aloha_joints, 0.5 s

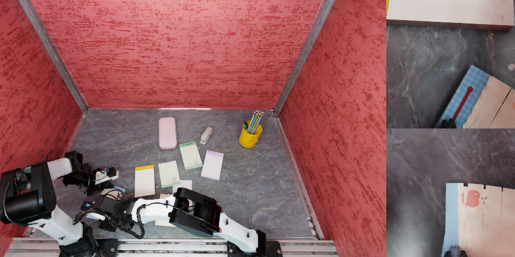R joints 79 135 96 -8 -2 -1, 112 284 27, 11 67 -74, 99 -15 1, 8. L joints 20 95 44 -43 35 98, 245 290 28, 13 -57 -81, -97 -23 1, 0. Camera -118 -63 884, 63 -1 -77, 1 -100 2
[0.344, 1.662, 0.766, -0.756, 0.617, 1.706, 0.00, 1.384, 2.352, 1.667, -0.131, -0.031, -0.025, 0.09]

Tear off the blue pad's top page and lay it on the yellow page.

[0.353, 1.695, 0.736, -0.699, 0.606, 1.727, 0.00, 1.369, 2.280, 1.751, -0.315, -0.057, -0.048, 0.00]
